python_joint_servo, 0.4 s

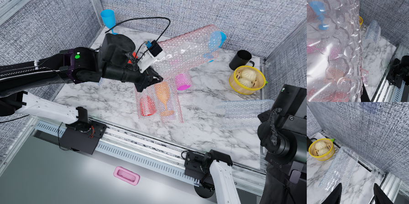R joints -1 41 70 -76 38 35, 145 -412 314, 52 -63 -58, -78 -63 -1, 50. L joints -57 68 67 -31 3 -14, 194 -11 293, 42 -73 -54, -77 -60 21, 1. Camera -91 -80 710, 41 13 -90, 30 -95 0
right.servo_j([-0.014, 0.718, 1.217, -1.328, 0.669, 0.610])
right.gripper.move(0.050)
left.servo_j([-0.993, 1.186, 1.164, -0.548, 0.046, -0.236])
left.gripper.move(0.001)

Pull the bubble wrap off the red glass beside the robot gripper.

right.servo_j([-0.411, 0.673, 1.390, -1.249, 0.308, 0.194])
left.servo_j([-1.062, 1.351, 1.304, -0.511, 0.151, -0.116])
left.gripper.move(0.000)
